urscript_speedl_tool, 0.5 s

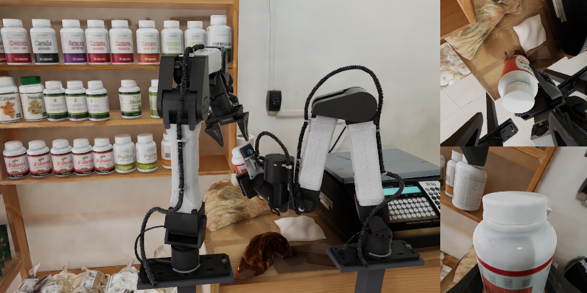R 84 357 883, -33 1 94, 87 -39 30, 61. L 40 260 883, 35 93 7, 89 -31 -32, 74. Camera 604, 0 30 95, 100 0 0

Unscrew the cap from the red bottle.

speedl(in_tool([0.001, 0.002, 0.000, -0.01, 0.00, 0.00]), a=5) # right
rq_move(199) # right
speedl(in_tool([-0.005, 0.007, 0.051, -0.02, 0.03, -0.01]), a=5) # left
rq_move(55) # left
